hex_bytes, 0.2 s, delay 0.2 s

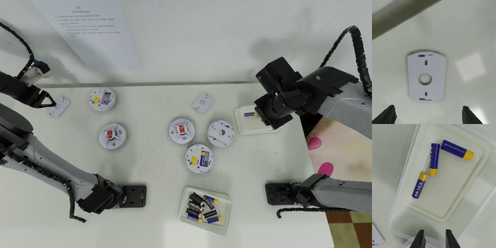R 260 520 212, 5 98 17, 52 12 -85, 23. L -523 548 288, 7 99 12, 90 -1 -45, 71. Camera 624, 0 94 33, 100 0 0

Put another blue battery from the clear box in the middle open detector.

8407F68567FB80885FC0D8008008008008008003AA
